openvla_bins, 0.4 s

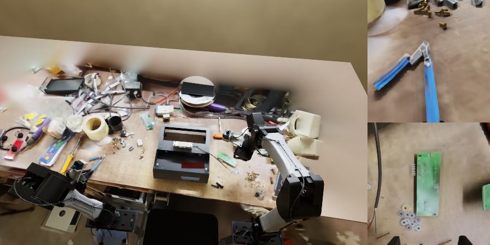R 248 137 933, -24 42 88, 51 -71 48, 50. L -445 236 969, 40 -33 86, 86 47 -22, 9. Camera 971, 2 -54 -84

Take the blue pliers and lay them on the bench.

128 128 128 128 128 128 136 128 128 128 128 128 129 0
